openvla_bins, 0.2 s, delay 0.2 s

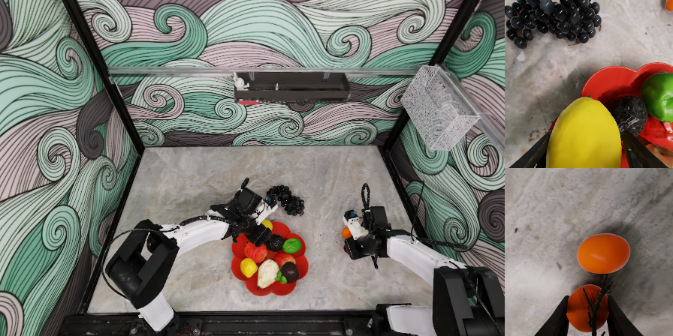R 341 274 898, -9 36 93, 96 -20 17, 39. L 31 207 883, 46 32 83, 63 53 -56, 73. Camera 883, 0 -64 -76

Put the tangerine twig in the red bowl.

125 118 113 128 118 117 0 134 114 124 124 116 109 199
